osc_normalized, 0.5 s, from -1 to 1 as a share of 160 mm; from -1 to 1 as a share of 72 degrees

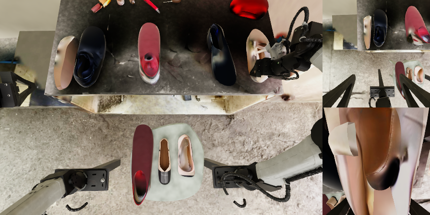R 413 -431 63, 19 2 -98, -11 -99 -4, 69. L 268 350 314, 46 0 -89, -1 -100 0, 93. Camera 135 2 638, 23 -1 -97, -2 -100 1

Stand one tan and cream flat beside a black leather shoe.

[-0.002, 0.002, 0.000, 0.000, 0.001, 0.003, 0.15, 0.000, 0.000, 0.000, 0.000, 0.000, 0.000, -0.99]
